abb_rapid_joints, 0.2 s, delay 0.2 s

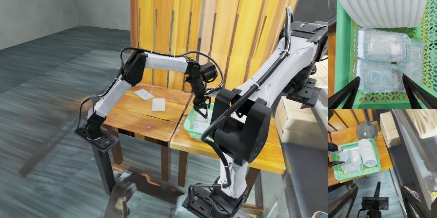R joints -13 76 100 -85 -6 -11, 270 -352 311, 50 0 -87, -1 -100 0, 92. L joints -38 134 120 -56 18 31, 389 -64 79, 8 -43 -90, -96 -28 5, 87. Camera -360 -354 641, 66 48 -58, 59 -81 0
T_ROB_R: MoveAbsJ [-13.3,76.1,99.7,-84.8,-6.1,-10.6], vmax, fine, tool0;
T_ROB_R: g_MoveTo 91.8;
T_ROB_L: MoveAbsJ [-38.4,134.1,119.6,-55.8,17.5,31.2], vmax, fine, tool0;
T_ROB_L: g_MoveTo 87.5;

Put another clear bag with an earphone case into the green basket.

T_ROB_L: MoveAbsJ [-32.7,109.5,89.8,-41.4,3.0,0.8], vmax, fine, tool0;
T_ROB_L: g_MoveTo 91.5;
